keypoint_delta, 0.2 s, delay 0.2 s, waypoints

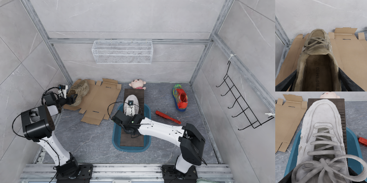R -34 717 408, 0 66 75, 100 1 -1, 77. L -496 777 624, 23 38 89, 97 -5 -23, 70. Camera 899, 1 76 65, 100 -1 0

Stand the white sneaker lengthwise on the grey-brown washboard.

R502503500552499504471494502 L499492502468490511547482497
